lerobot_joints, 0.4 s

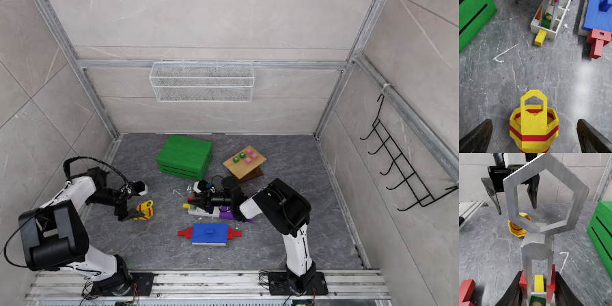R joints 41 115 45 55 -41 -10, 286 84 97, 13 97 -19, 99 -13 1, 29. L joints 20 88 55 -62 40 97, 261 284 95, 17 -62 -77, -97 -26 0, 88. Camera -138 -54 877, 65 -1 -76, -1 -100 1
{"right_j1.pos": 41.0, "right_j2.pos": 114.8, "right_j3.pos": 45.0, "right_j4.pos": 55.2, "right_j5.pos": -41.1, "right_j6.pos": -10.1, "right_grip.pos": 31, "left_j1.pos": 19.9, "left_j2.pos": 87.9, "left_j3.pos": 54.7, "left_j4.pos": -61.6, "left_j5.pos": 39.6, "left_j6.pos": 96.7, "left_grip.pos": 96}

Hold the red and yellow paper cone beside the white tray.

{"right_j1.pos": 41.3, "right_j2.pos": 118.0, "right_j3.pos": 44.8, "right_j4.pos": 60.1, "right_j5.pos": -41.2, "right_j6.pos": -9.1, "right_grip.pos": 19, "left_j1.pos": 19.9, "left_j2.pos": 87.8, "left_j3.pos": 54.7, "left_j4.pos": -61.6, "left_j5.pos": 39.6, "left_j6.pos": 96.7, "left_grip.pos": 96}
